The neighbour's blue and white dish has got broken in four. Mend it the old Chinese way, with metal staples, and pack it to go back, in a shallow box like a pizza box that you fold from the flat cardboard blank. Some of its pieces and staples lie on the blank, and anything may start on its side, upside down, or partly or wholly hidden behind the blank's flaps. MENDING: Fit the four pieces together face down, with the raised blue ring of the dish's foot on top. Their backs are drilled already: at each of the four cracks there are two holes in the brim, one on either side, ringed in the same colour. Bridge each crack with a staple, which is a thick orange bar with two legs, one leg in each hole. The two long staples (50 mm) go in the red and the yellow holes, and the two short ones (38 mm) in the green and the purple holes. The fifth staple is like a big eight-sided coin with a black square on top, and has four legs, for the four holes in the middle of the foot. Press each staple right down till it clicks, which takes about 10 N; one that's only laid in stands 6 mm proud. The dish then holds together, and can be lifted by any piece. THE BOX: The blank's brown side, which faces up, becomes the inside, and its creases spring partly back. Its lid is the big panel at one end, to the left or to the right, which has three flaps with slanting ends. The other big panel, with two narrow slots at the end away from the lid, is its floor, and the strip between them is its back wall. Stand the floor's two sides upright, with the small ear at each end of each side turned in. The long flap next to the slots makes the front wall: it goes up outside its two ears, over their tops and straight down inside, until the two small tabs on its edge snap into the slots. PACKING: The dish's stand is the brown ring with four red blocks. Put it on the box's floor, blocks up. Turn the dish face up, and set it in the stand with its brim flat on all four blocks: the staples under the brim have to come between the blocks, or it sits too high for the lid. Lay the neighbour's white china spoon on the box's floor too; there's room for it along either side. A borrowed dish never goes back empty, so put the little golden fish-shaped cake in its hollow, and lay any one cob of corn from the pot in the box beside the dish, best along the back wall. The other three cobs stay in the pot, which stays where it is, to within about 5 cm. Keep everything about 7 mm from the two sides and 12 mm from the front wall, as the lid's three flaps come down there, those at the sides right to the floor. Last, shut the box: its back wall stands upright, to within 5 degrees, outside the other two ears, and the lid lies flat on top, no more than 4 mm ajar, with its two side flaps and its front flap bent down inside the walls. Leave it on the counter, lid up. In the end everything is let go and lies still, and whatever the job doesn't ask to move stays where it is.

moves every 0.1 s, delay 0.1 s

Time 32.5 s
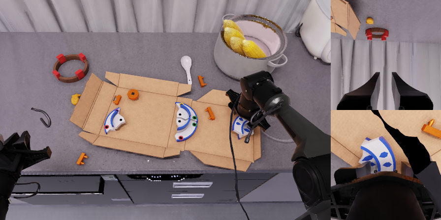C559 R567665344517598511442500582058 L413624312482540590402500481017

R502501502501502500500
R502499502
R501498502
R500498502
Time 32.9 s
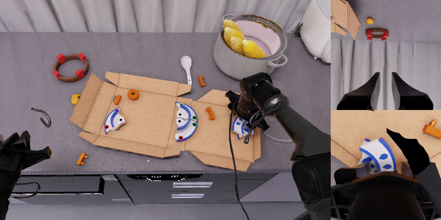C559 R567667344517598511443501582058 L413624312482540590402500481017

R500497502
R500497502
R500498502
R500498502
